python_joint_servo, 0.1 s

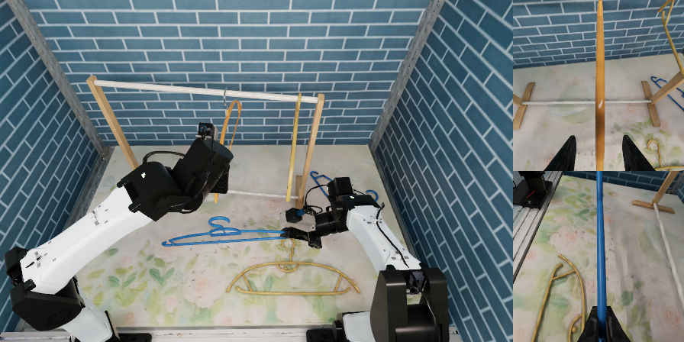R joints 3 79 55 -56 -58 -88, 239 -153 182, 6 84 -53, 99 3 16, 7. L joints -55 96 112 -60 -38 -32, 318 27 369, 83 -12 -54, -13 -99 1, 42. Camera -135 -65 881, 65 -1 -76, -1 -100 1
right.servo_j([0.056, 1.377, 0.958, -0.978, -1.005, -1.539])
right.gripper.move(0.007)
left.servo_j([-0.954, 1.673, 1.956, -1.056, -0.660, -0.550])
left.gripper.move(0.042)

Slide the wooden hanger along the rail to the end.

right.gripper.move(0.000)
left.servo_j([-0.935, 1.680, 1.935, -1.018, -0.644, -0.533])
